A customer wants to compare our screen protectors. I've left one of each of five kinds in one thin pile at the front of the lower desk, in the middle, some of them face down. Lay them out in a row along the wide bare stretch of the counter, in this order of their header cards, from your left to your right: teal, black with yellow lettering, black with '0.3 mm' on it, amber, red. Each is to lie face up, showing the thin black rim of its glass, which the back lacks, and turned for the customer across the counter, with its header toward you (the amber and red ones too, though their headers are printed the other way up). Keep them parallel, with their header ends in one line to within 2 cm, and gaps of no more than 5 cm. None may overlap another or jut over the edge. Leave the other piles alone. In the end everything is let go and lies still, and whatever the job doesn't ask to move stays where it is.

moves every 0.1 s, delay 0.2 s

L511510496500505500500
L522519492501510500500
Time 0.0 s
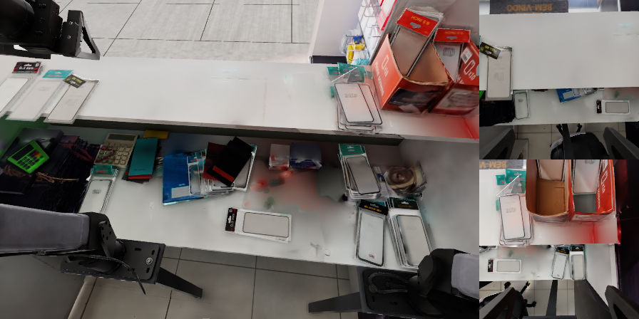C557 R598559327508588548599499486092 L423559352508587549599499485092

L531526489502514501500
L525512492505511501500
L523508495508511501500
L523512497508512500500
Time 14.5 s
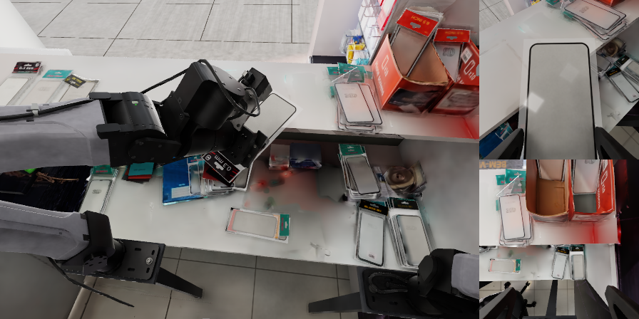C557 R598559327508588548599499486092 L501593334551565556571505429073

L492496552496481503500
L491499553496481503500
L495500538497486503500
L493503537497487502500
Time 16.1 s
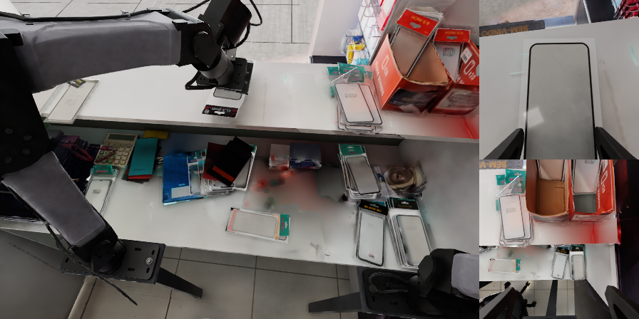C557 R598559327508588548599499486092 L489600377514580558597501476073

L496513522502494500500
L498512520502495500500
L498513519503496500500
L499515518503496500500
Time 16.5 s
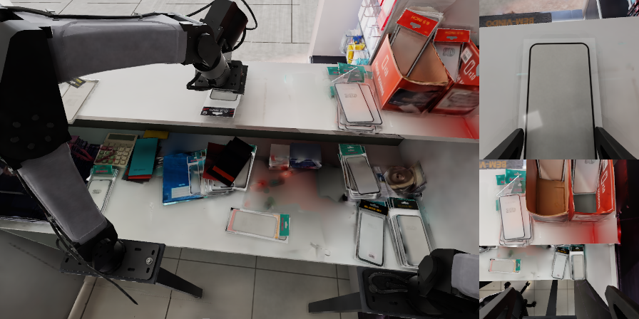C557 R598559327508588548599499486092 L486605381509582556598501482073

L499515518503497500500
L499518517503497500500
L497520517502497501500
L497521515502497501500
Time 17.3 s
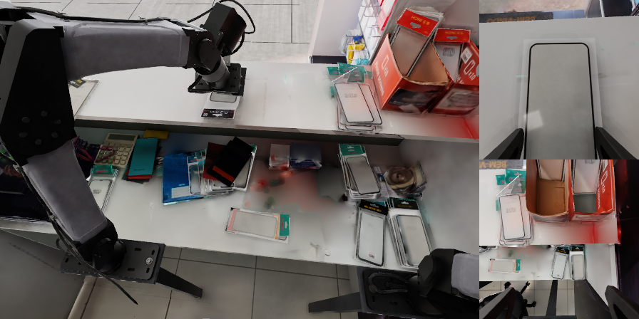C557 R598559327508588548599499486092 L485608382509582557599501484073

L499511513503498501500
L499511514503498501500
L499509512502498501500
L498505508
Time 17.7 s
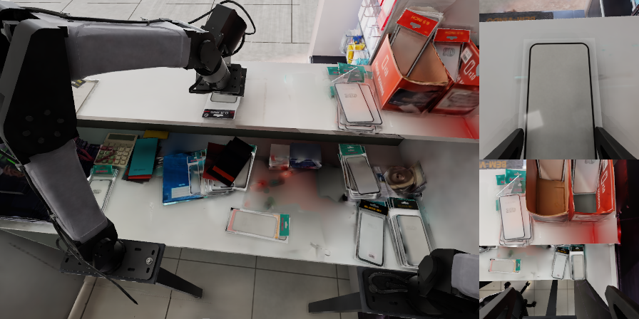C557 R598559327508588548599499486092 L485609383509582557599500484073

L497503503
L498503502
L498503502
L498503501
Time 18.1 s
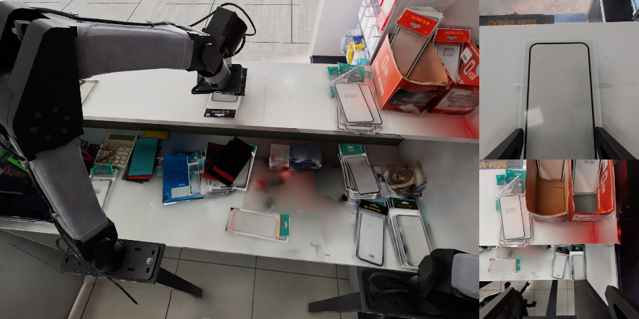C557 R598559327508588548599499486092 L485610385508581559599501485073

L498503500
L498503499
L498503499
L498503498
L498503498
L499503498499500501519
L499503498499500501519
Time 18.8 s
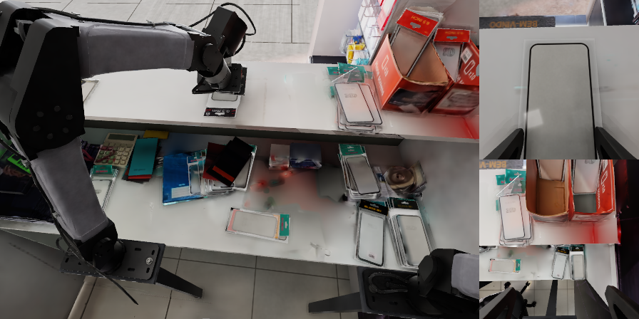C557 R598559327508588548599499486092 L485610386508580559599501486073

L500503497499501501512
L501503495
L501503495
L501503495
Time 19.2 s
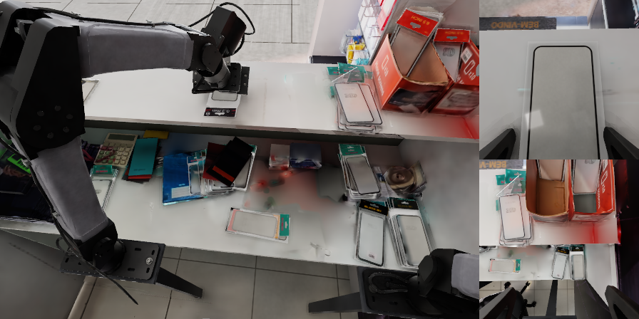C557 R598559327508588548599499486092 L485610387507580560599501487091

R488509498498496499500 L501500496
R477519496497491498500 L500498496
R468526493496488497500 L499495497
R478515494499492496500 L499495497
R481512495501493495500 L500487497
R481516496501492495500 L500479496
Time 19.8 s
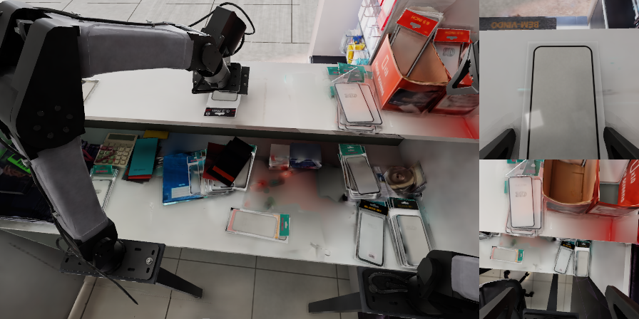C557 R589567326502591542600499497092 L485610387507580560599501487091

R475524493500490495500 L500471497
R483517495501493496500 L501471500
R484516496501494496500 L503465502
R483518496502493495500 L503461501502500498500
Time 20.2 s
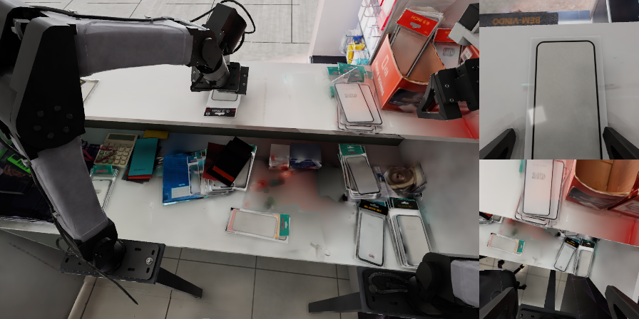C557 R580574323499592539599496511092 L484609386505582557599503487091

R477526493500491495500 L504456501503500497500
R484518495501494496500 L503460502503500497500
R486518497502494496500 L501471500503500497500
R484520498502493495500 L501477499503500497500
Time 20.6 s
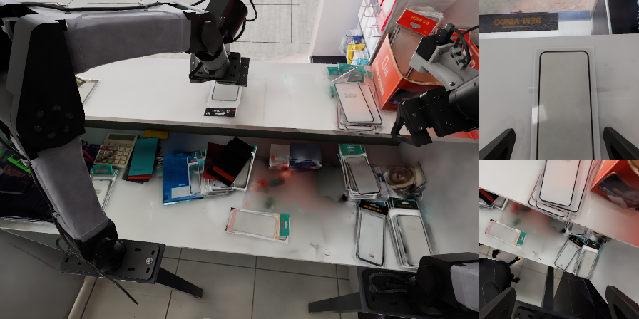C557 R571584320497594535596493526092 L484602386505582557599504487091

R479528494501490495500 L502479500503500497500
R485519496502493496500 L502478501504500497500
R486519498502494496500 L503477502504500496500
R484520499503493496500 L503478502504500496500
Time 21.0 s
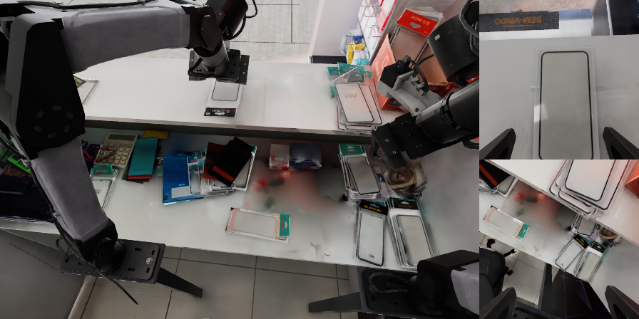C557 R565592318497594533593491536092 L484602386504583556599504487091

R479527496502490496500 L503479502504500496500
R486521497502494497500 L502483500503500497500
R485520500502494497500 L501487500503500498500
R482522501502493497500 L501491500
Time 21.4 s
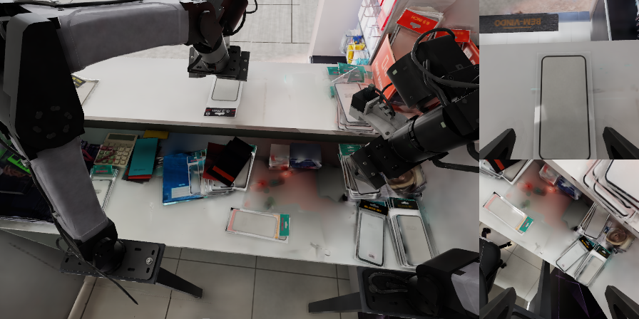C557 R559600315496595530587488548092 L484599386505582557599503487091

R476530499500491496500 L500496500
R484525500500494497500
R483524502500495497500
R480525503501494497500
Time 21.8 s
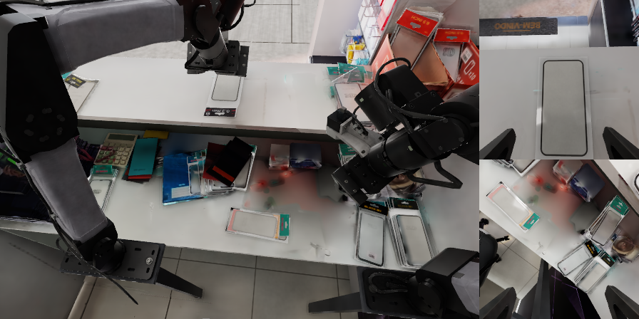C557 R552609313495596528580487558092 L484596386506581559599502487091

R474532501499491496500
R481525501499494497500
R481523503500494498500
R478524503500493498500
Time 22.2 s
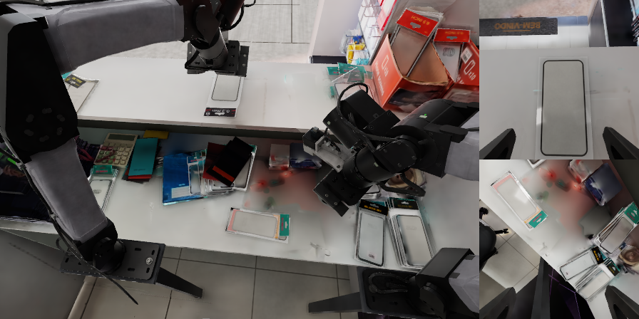C557 R544619312495597524572487568092 L484596386506581559599502487091

R474532499498489496500
R481526499498492496500
R480525501498491497500
R477526502498488497500
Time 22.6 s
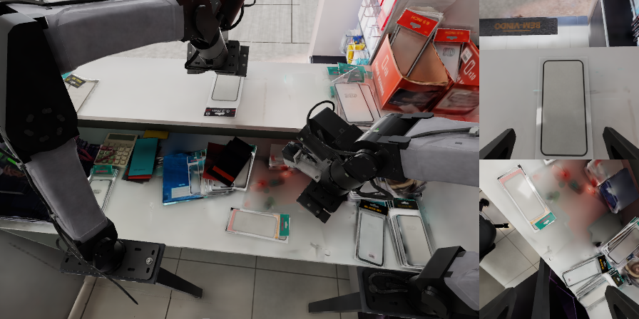C557 R538626312495598521566487574092 L484596386506581559599502487091

R472532501497485496500
R477521502498488497500
R473518508498488499500
R468518512498487501500
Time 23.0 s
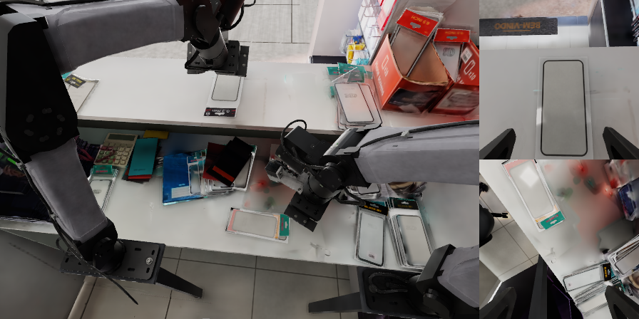C557 R532637310499599516557487581092 L484596386506581559599502487091

R463526512496484500500
R472520506497487500500
R473521506496487500500
R473523508496487500500
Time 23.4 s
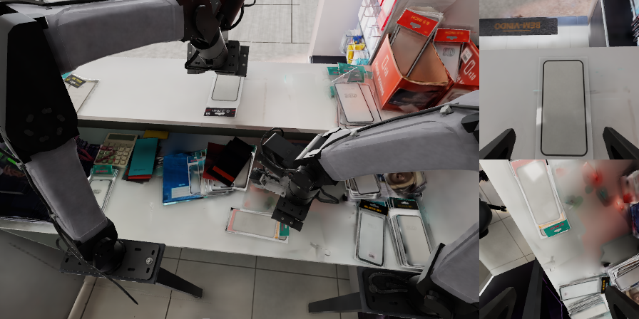C557 R525645313500599513546488588092 L484596386506581559599502487091

R469532510494486499500
R476525506495488499500
R479527503495488500500
R480529502495488500500
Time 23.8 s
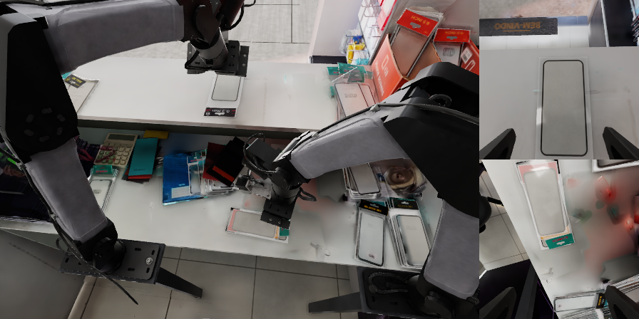C557 R518653316500600510536491593092 L484596386506581559599502487091

R479539502494488500500
R483531501495490500500
R486531499495491500500
R487530499496492501500
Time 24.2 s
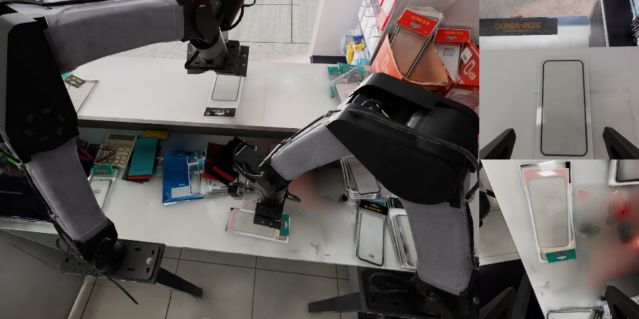C557 R513664318501600506527494596092 L484596386506581559599502487091

R487533499496492501500
R490531497495493500500
R491523497496494500500
R491518498497496501500
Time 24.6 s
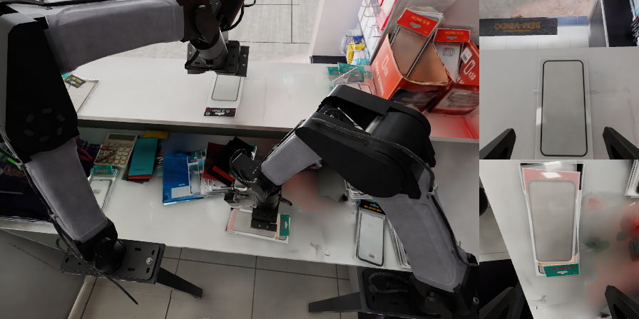C557 R511673318501600504520496598092 L484596386506581559599502487091

R494516496497497501500
R496516495497497500500
R497516495496497500500
R497515495497497500500
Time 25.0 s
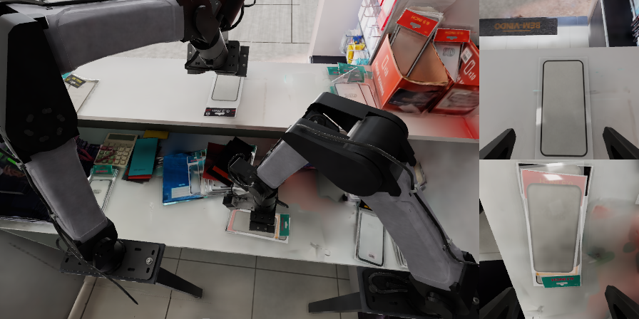C557 R509678318500600503518497598092 L484596386506581559599502487091

R497514495497498500500
R497514495497498500500
R498512495496498499500
R498509495496498499500
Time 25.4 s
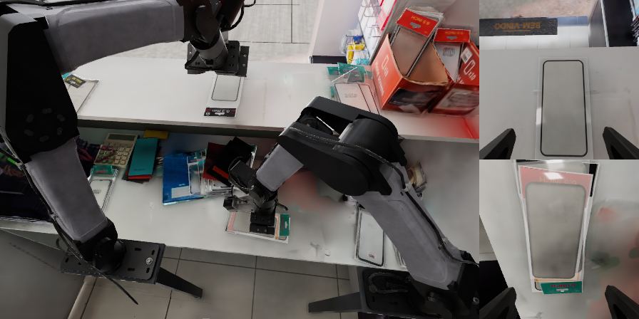C557 R509681318500600503517497599092 L484596386506581559599502487091

R498507495497498500500
R499506494497498499500
R500506494496499499500
R500505494497499499500
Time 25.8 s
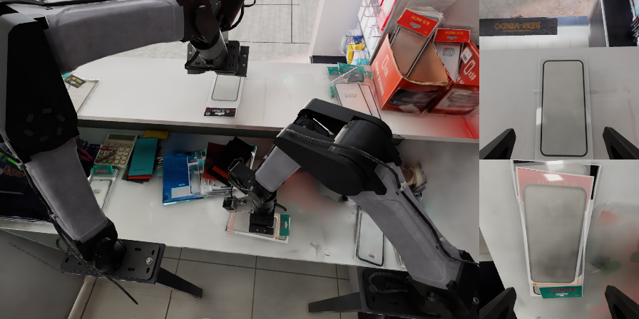C557 R508683319500600503516497599092 L484596386506581559599502487091

R502502495497499499500
R503501495
R504501496
R504500497
